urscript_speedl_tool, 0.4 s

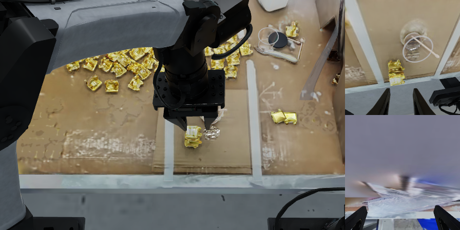R 530 480 216, 3 56 83, 100 -4 -1, 94. L 33 652 296, 14 97 -21, 99 -16 -5, 34. Camera 721, -1 90 43, 100 1 0

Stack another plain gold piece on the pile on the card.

speedl(in_tool([0.000, 0.000, 0.000, 0.00, 0.00, 0.00]), a=5) # right
rq_move(0) # right
speedl(in_tool([0.027, 0.095, 0.011, 0.23, 0.40, 1.22]), a=5) # left
rq_move(162) # left
